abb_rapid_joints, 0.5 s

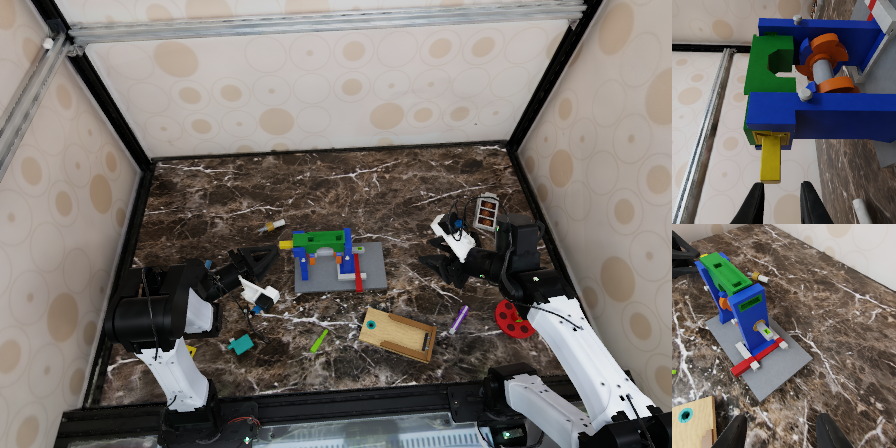R joints 6 55 41 -25 -36 -27, 272 -179 200, 56 65 -51, 76 -66 0, 42. L joints 0 108 21 86 60 90, 332 162 127, 51 -86 -1, -3 0 -100, 24. Camera -113 46 927, 54 -4 -84, -7 -100 0
T_ROB_R: MoveAbsJ [5.7,54.9,40.6,-25.4,-35.9,-26.6], vmax, fine, tool0;
T_ROB_R: g_MoveTo 42.4;
T_ROB_L: MoveAbsJ [0.2,107.9,20.9,85.6,60.0,89.9], vmax, fine, tool0;
T_ROB_L: g_MoveTo 24.4;

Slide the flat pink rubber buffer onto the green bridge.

T_ROB_R: g_MoveTo 42.5;
T_ROB_L: MoveAbsJ [1.1,107.0,20.6,86.5,61.9,89.9], vmax, fine, tool0;
T_ROB_L: g_MoveTo 24.0;
